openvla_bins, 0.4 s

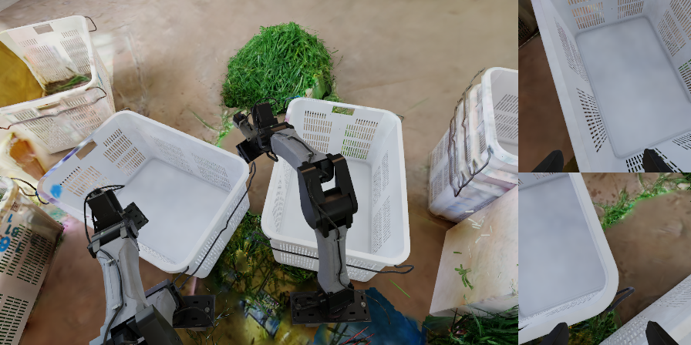R -38 -80 955, -40 8 91, 74 -55 37, 62. L -383 139 806, -38 1 93, 74 -60 31, 62. Camera 1230, -1 -55 -84

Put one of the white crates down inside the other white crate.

102 124 156 134 116 115 173 118 143 142 135 118 115 171
